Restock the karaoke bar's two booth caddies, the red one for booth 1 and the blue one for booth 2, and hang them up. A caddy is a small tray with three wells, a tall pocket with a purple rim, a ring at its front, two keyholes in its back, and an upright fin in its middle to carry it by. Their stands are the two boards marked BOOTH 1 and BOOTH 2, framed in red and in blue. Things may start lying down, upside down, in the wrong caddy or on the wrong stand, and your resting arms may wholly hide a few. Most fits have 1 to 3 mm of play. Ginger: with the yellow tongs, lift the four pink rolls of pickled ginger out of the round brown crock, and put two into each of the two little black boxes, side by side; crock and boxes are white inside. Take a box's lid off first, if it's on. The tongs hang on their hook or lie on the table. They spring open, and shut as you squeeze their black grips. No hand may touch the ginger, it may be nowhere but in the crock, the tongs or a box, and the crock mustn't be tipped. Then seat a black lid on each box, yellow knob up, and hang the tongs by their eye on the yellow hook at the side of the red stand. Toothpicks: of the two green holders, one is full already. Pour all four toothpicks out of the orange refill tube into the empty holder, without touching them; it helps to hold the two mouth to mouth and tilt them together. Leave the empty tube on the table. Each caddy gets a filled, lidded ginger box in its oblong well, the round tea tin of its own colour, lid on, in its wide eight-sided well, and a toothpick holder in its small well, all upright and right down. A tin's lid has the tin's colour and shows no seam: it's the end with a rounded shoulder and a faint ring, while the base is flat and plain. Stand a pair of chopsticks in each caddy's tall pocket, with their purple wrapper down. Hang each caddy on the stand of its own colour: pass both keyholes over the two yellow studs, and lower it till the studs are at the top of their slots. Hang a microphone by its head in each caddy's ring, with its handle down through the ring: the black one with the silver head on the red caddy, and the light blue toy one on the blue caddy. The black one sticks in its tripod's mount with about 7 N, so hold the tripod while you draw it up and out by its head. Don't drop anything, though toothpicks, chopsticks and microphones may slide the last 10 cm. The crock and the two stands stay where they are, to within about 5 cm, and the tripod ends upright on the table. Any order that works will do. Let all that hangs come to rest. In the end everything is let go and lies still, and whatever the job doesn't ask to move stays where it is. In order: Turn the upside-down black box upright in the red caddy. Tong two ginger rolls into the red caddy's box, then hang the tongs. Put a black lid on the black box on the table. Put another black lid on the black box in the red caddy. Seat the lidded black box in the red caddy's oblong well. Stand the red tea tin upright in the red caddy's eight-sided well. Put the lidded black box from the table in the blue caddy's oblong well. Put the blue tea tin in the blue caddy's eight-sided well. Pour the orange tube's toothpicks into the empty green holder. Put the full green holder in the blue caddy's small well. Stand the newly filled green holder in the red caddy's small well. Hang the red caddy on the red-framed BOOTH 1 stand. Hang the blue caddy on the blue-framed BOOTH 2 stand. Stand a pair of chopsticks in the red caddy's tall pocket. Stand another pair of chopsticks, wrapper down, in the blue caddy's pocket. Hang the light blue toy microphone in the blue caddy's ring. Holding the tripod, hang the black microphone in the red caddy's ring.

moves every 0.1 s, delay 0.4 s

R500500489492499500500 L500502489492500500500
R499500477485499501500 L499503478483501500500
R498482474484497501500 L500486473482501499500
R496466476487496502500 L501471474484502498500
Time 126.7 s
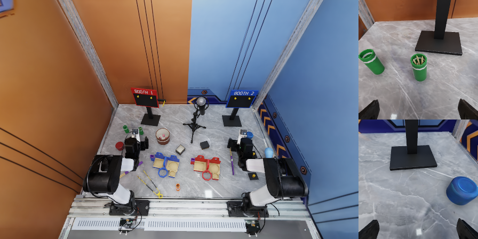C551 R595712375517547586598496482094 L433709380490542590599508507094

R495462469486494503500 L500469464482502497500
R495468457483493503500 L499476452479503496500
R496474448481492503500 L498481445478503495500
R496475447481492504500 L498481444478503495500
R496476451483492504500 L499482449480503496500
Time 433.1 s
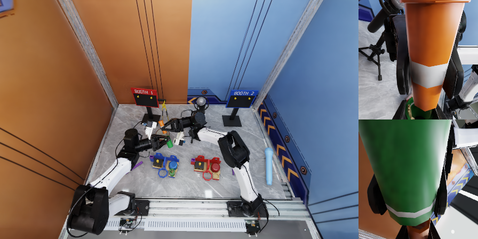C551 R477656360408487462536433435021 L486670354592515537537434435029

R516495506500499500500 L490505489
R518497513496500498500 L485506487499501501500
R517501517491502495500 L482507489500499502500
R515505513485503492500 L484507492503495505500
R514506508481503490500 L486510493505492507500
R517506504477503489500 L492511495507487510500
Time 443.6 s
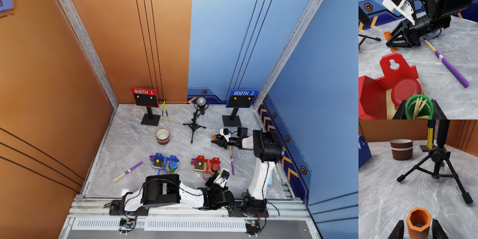C551 R555717381405518527527500596034 L556710323537532587588517456029

L504499500501501493500
L503500500500501493500
L502501500500501493500
L501503499500501494500
L500505499501501496500
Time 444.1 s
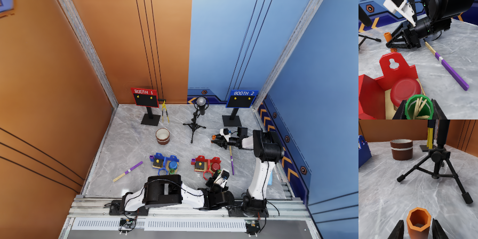C551 R555717381405518527527500596034 L556710323537529588589515457029

L500504499501502497500
L501503499
L501503499
L502502500
L502502500
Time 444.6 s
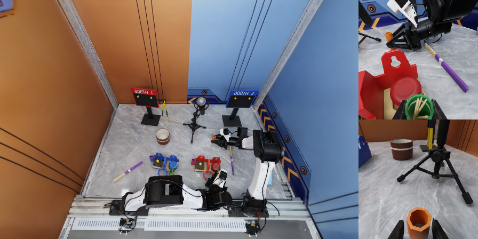C551 R555717381405518527527500596034 L556711323539526589590510458029

L502502500
L502502500
L502502500
L502502499
L502502499
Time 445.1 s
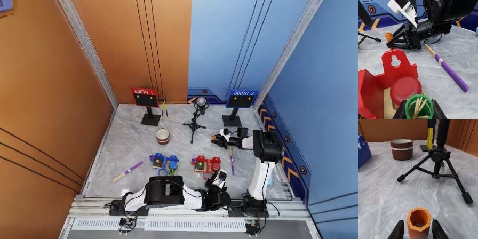C551 R555717381405518527527500596034 L556711323539524589590509457029

L502502499
L502502499
L501502499
L501502499
L501502499499500500514
L501502499499500500514
L500501500499500501509
L498500501
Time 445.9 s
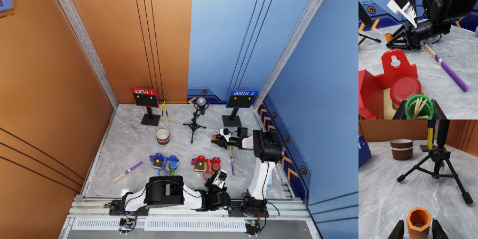C551 R555717381405518527527500596034 L556711323540524589590509457029

L498501501
L498500501
L498500501
L498500501
hold
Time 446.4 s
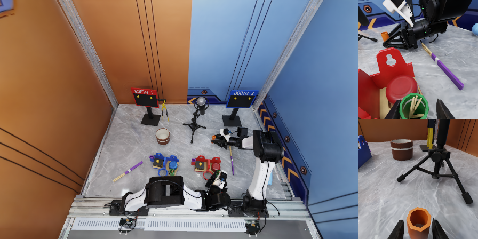C551 R555717381405518527527500596034 L557712322542525587589509455042

L498500501
L499499501
L499499502
L499499502
L499499501
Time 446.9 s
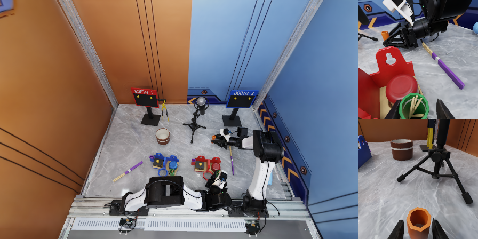C551 R555717381405518527527500596034 L557712322541526587589509455042

L499499501
L499499501
L499499501
L499499501
L499499502
R506501495499499500500 L497497503
R511501490 L496495504501498501500
R515499490 L493492499
R514496490 L490489495
R511491492 L488485489
R508489492501497502500 L488481484
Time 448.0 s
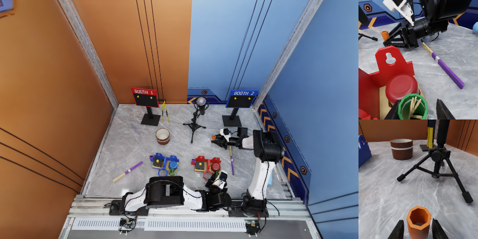C551 R556717380405519527527501596034 L556712322541526587589509455042

R507489493501498502500 L485482482499498500500
R506489494502498503500 L482482482497496500500
R503490495502498503500 L481478488495492499500
R500489496502498503500 L481475493493490498500
R498491496501498503500 L484471504491486495500
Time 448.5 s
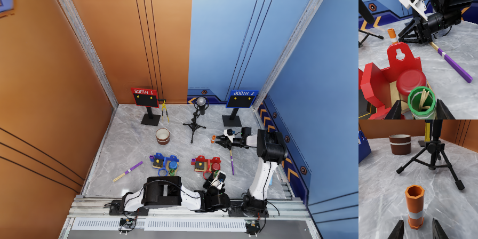C551 R562718380406521527528501596034 L552712320538528588589514457042

R497491496501498503500 L484469511491484492500
R498491497502498503500 L487474510493487493500
R498491498502499503500 L485483513493488493495
R498491498502499503500 L487490513493488493495
R499493498 L494490507494492493490
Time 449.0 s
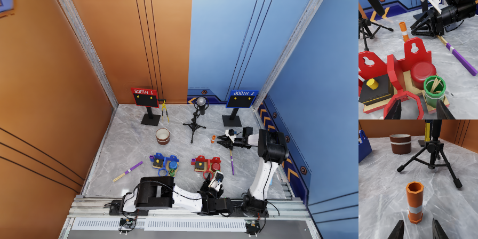C551 R564717379406521527528500596034 L546708318528537589593513465042

R499494498 L498492506495493493490
R499496498 L499498503495494494494
R499497499 L501500502496496495500
L502502503496496496500
L503505504497497497500
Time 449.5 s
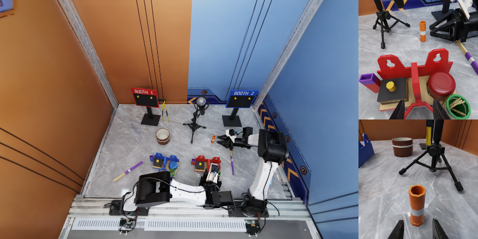C551 R563716379405519527527500596034 L541705324515542589598506480032

L504505503497498498500
L505504504497498497500
L507502505497498497500
L508501504498498497500
L507500502
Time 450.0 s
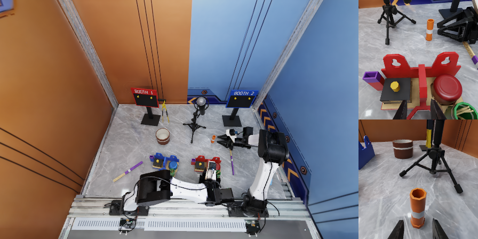C551 R563715378405518527527500596034 L539705326511545588599502486028

L506500499
L506499498
L506499498
L507499498
L506499498
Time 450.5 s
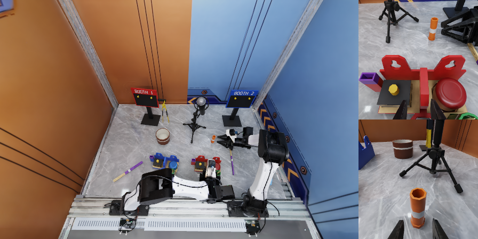C551 R563715378405518527527500596034 L540707328508547588599501490028

L504499498
L502499498
L501499499
L501499499
L504503505
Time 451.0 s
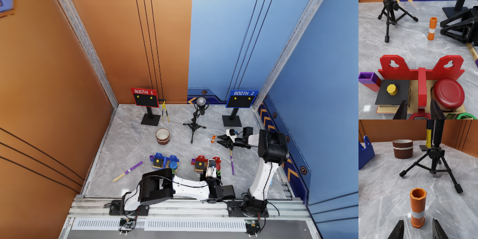C551 R563715378405518527527500596034 L540707328509548588600500490028

L507505510500501499500
L507506510
L505506512
L503505512
L501506510
L500507509
L498508508
L497509507
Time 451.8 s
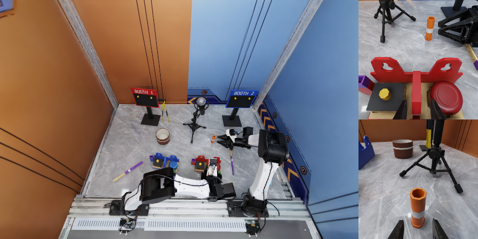C551 R563715378405518527527500596034 L542708330510548587599498489028

L496510508
L495510508500500503500
L495509506
L495508504
L496507502
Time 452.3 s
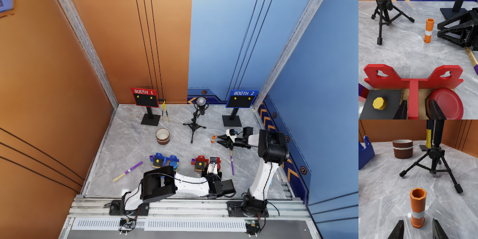C551 R563715378405518527527500596034 L543709333511548587599497489028

L496506502
L496506502
L496506502
L496505502
L498503501
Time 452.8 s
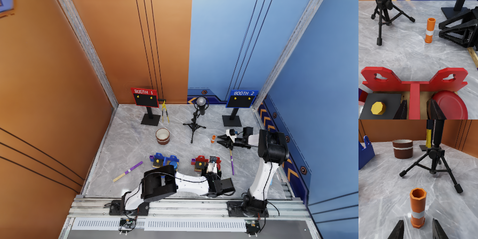C551 R563715378405518527527500596034 L543709334510548587599498489028

hold
hold
hold
L500500500500500500472
L500500500500500500472
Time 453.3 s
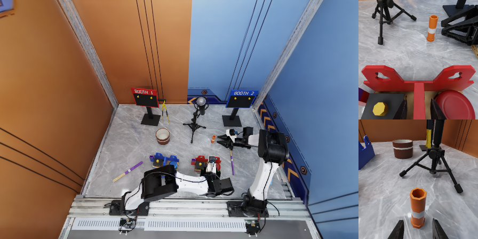C551 R563715378405518527527500596034 L542711335510548587599500489028

L500500500500500500491
L500500500500500500492
L500500500500499499491
hold
hold
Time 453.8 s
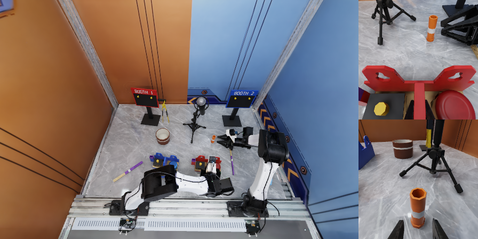C551 R563715378405518527527500596034 L542711335510548587599500489010

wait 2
L498492500500500501491
L496485499499500503491
L495475499499500504491
L495465499500501504491
L495449503501502501491
L495435506502503499491
L487424515503504495491
L480420522504503492491
L470432526504503493491
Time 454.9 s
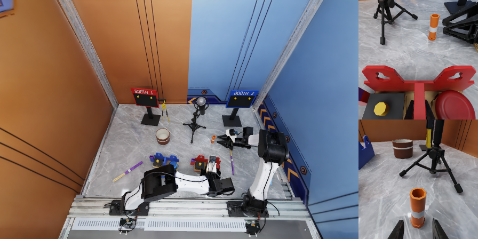C551 R563715378405518527527500596034 L541710334507550586599504489010

L467447525505503495491
L473462519504503497491
L475467517504504497491
L475465519504504495491
L476464518505504494491
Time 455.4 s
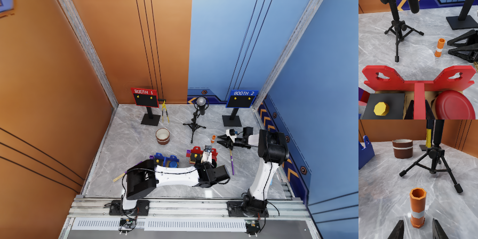C551 R563715378405518527527500596034 L532692341509551585599503487010

L475461521506504493491
L475461520506504493491
L478464518506504493491
L476464519506504493491
L475465520506505493491
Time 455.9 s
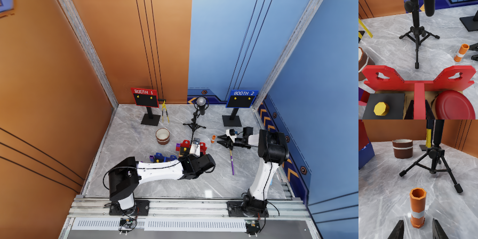C551 R563715378405518527527500596034 L518689348508553584599507486010

L477466519506505493491
L476464520507505493491
L477464520507505493491
L480466518508506493491
L478465520508506493491
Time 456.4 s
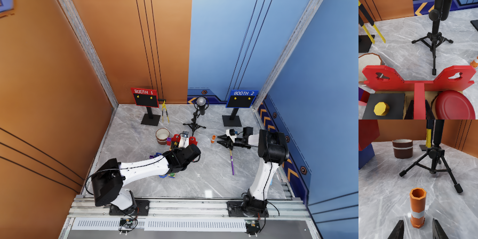C551 R563715378405518527527500596034 L504686356509554584599507485010

L477464521509506493491
L481463520509506492491
L480462520510506492491
L480461521510507493491
L481462520511507493491
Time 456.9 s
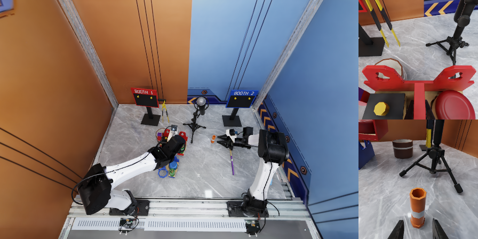C551 R563715378405518527527500596034 L490685363509556582599507485010

L480461522512507494491
L480460522512507494491
L482460521513507494491
L481457523514507494491
L481453525515508495491
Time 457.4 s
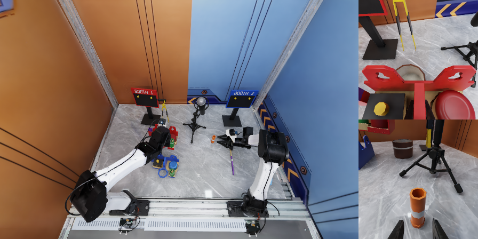C551 R563715378405518527527500596034 L476683371509558581599505485010

L483451525516507495491
L482449529517507496491
L482446532517507496491
L484447533517507497491
L482449535517506498491
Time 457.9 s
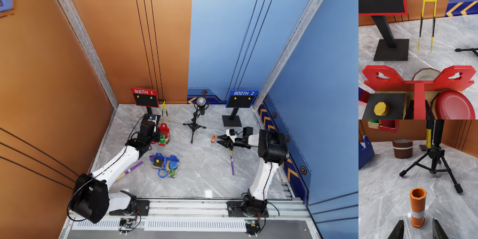C551 R563715378405518527527500596034 L463683377510561579599502486010

L482450536516507498491
L483451535516506499491
L482450538517505499491
L485451539516505500491
L491452534516505500491
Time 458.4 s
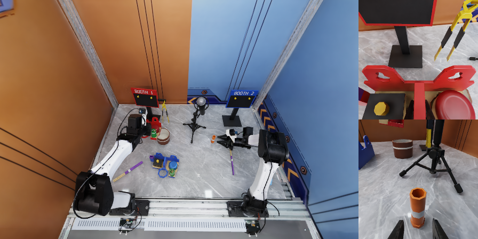C551 R563715378405518527527500596034 L450680386511560579599500487010

L495453533516505501491
L499454530516505501491
L501455528515505501491
L501456526515505501491
L503457524515504502491
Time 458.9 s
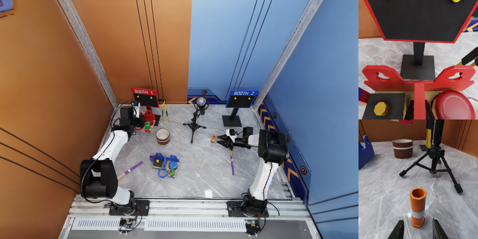C551 R563715378405518527527500596034 L440678397510559580599498489010

L504457522515504502491
L505458521514504502491
L506458519514505502491
L507457519514505501491
L507458516514505501491
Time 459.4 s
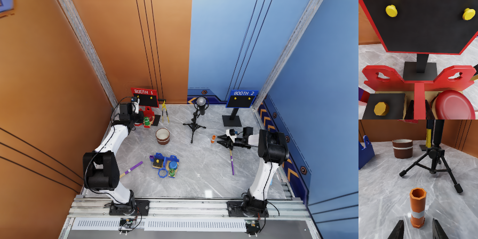C551 R563715378405518527527500596034 L439677404511558581599498488010

L508459516514505501491
L508459516514505501491
L508459516514504501491
L507459514515504501491
L507458512515504501491
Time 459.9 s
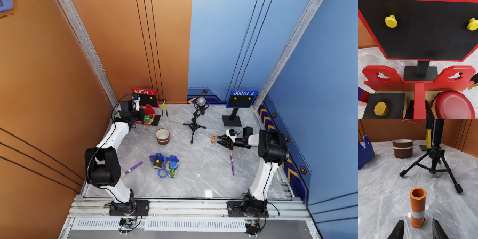C551 R563715378405518527527500596034 L439676408511558581599498488010

L506458511515504501491
L506458511515504501491
L506458511515504501491
L506458511515504501491
L506459511514504501491
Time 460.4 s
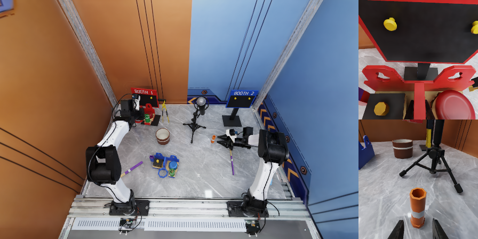C551 R563715378405518527527500596034 L439676410511558581599498488010

L505464509513503501491
L504472506510502501491
L502481502507501501491
L501487499504501500491
L500491499
L500496499
hold
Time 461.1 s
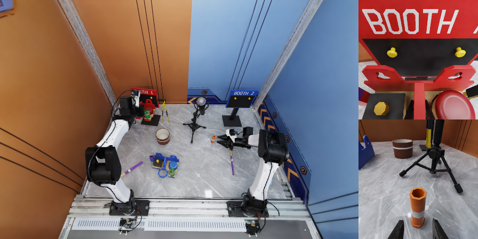C551 R563715378405518527527500596034 L440669413513550585599501484010

L499503500
L498503500
L499503500
L499503500
L500503500
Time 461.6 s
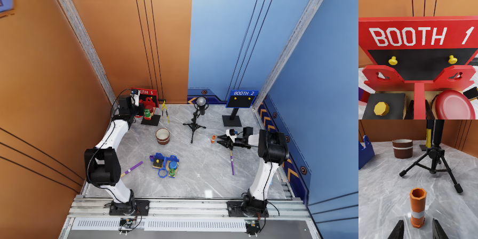C551 R563715378405518527527500596034 L441666413514547587599501483010

L499503500
L500503500
L500503500
L500503500
L501503502499499500491
L503502505499498500491
L502502505
L504503507
L504508508498498500491
L503511508497497500491
L501513506497497500491
L499513505497497500491
L498512504497498499491
L498511504497498499491
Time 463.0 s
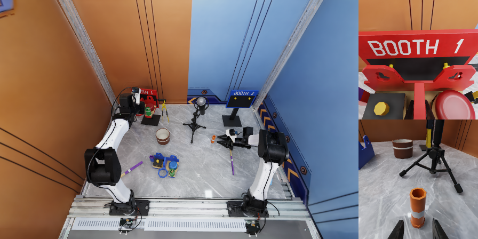C551 R563715378405518527527500596034 L443663414515545588599502483010

L498511504497498500491
L498510503498498500491
L498506501
L500502500
hold
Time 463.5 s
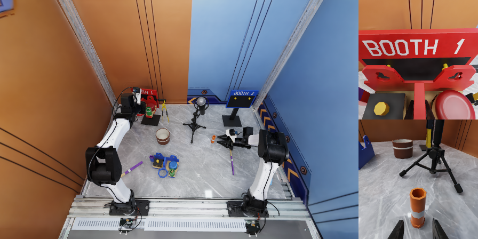C551 R563715378405518527527500596034 L443664415514546588599501484010

hold
hold
hold
hold
hold
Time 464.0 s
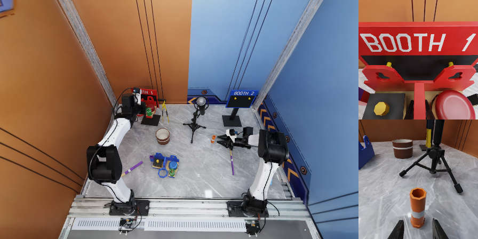C551 R563715378405518527527500596034 L443666415512547587599501485010

L500501502
L501501505499500500491
L502501507
L502499508
L501498506
L500498505
L500498505
L500500505
L501500505
L501499505
